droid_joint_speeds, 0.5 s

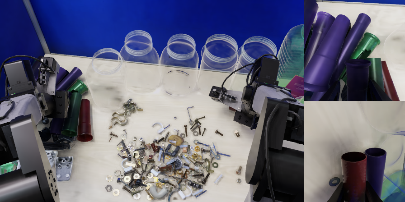R joints -7 107 62 -20 3 -81, 412 -220 22, 41 -9 -91, 86 -28 42, 31. L joints 28 88 46 -14 16 20, 339 301 69, 59 1 -81, 5 -100 3, 47. Camera -86 -17 811, 53 8 -85, 14 -99 0

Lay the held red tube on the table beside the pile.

[0.08, -0.18, 0.25, -0.60, -0.09, 0.27, 1.00, 0.01, -0.31, -0.02, -0.28, 0.09, -0.06, 0.48]
